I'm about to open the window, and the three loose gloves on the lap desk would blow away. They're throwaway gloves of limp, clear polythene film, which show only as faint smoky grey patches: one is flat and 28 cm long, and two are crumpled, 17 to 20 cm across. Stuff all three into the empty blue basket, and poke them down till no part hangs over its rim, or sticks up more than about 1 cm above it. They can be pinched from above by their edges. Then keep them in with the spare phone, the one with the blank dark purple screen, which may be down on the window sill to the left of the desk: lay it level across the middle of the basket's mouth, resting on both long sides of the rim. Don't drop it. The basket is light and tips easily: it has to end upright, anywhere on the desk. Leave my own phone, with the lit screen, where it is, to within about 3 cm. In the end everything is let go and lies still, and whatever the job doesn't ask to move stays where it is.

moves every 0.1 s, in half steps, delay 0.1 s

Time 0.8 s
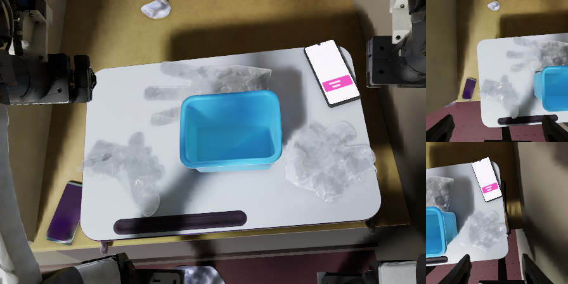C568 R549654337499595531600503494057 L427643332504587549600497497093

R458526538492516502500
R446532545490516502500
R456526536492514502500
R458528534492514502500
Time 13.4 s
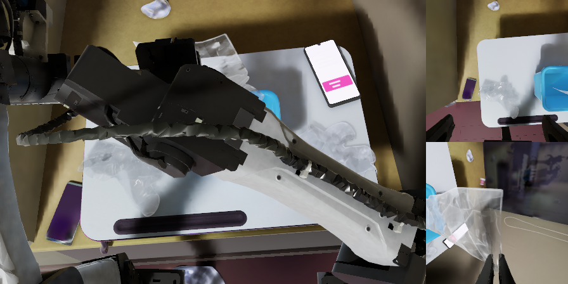C568 R474620329502552585497415552008 L427643332504587549600497497093

R502494500
hold
R498504500
R498504500
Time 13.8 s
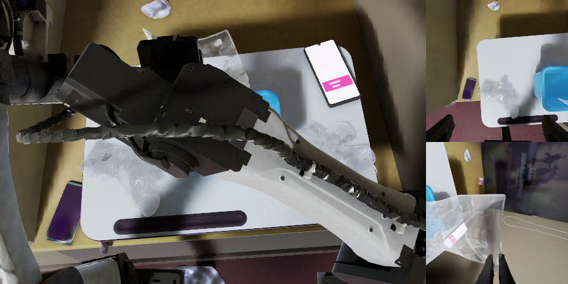C568 R475618329502551586499414551008 L427643332504587549600497497093

R498504500
R498504500
hold
hold
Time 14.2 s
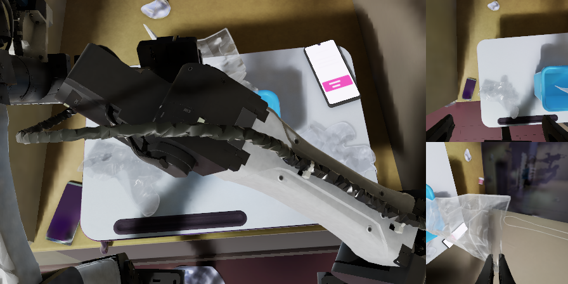C568 R475619329502551586499414551008 L427643332504587549600497497093

hold
hold
hold
hold
